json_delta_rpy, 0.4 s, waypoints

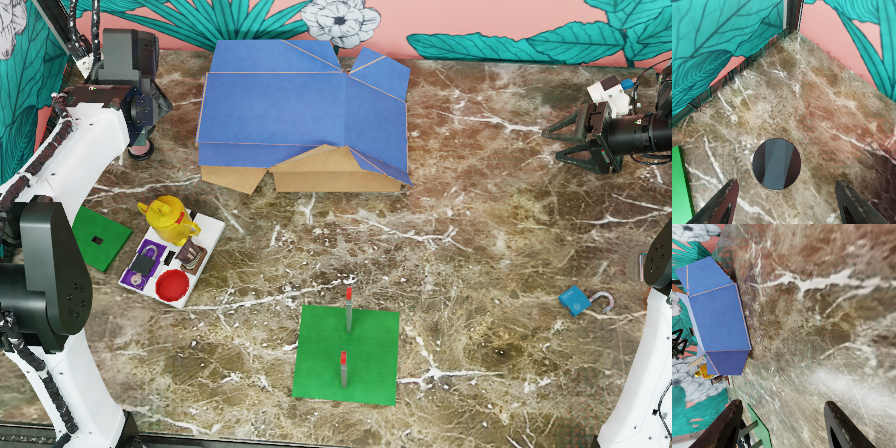R 518 -302 78, 22 76 -61, -17 -59 -79, 56. L 511 384 134, 51 44 -74, 69 -73 4, 71. Camera -3 3 873, 41 5 -91, 6 -100 -2

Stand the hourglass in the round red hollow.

{"right": {"position": {"x": -0.1, "y": -0.1, "z": 0.1}, "rotation": {"roll": -0.3, "pitch": 0.1, "yaw": -0.3}}, "left": {"position": {"x": 23.8, "y": 14.2, "z": -23.8}, "rotation": {"roll": -0.9, "pitch": -1.4, "yaw": -1.6}}}
